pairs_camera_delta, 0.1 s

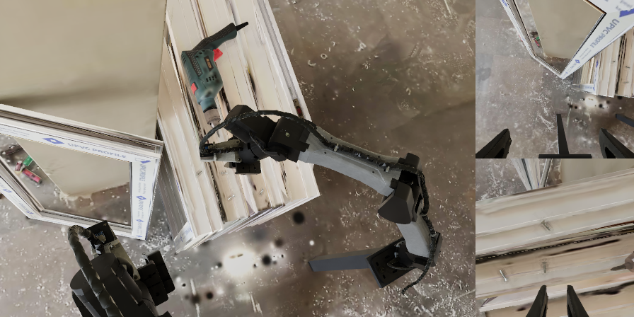R -23 4 1004, -51 23 83, -9 -97 21, 21. L -187 179 649, -40 -17 90, 87 -37 32, 88. Camera 1622, 22 -28 -94

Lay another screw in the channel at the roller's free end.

R: position x=-8 y=+19 z=+26 rotation rx=-2.6 ry=+1.3 rz=-2.9 grip=+1 | L: position x=+0 y=+0 z=+0 rotation rx=+0.0 ry=+0.1 rz=+0.0 grip=+1
